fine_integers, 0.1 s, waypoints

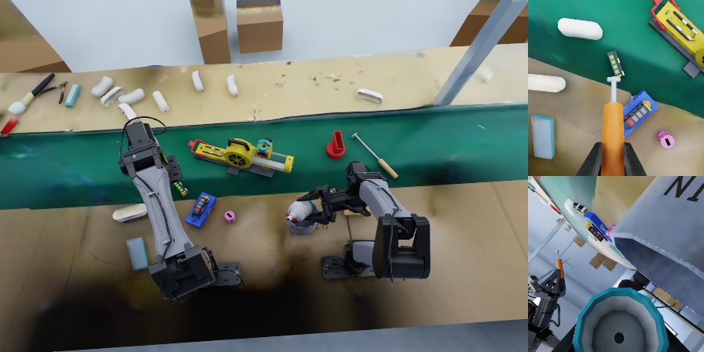R 157 -80 125, 2 92 -39, -74 -24 -63, 56. L 235 318 232, 35 12 -93, 34 -94 1, 18. Camera -193 49 982, 48 -1 -88, -6 -100 -2
15688,-7957,12547,-18264,8235,5203,5591,23482,31772,23157,-29820,-5297,-5704,1755

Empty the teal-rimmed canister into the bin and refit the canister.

15040,-7860,12716,-17882,8504,5846,1446,23473,31753,23145,-29873,-5242,-5669,0
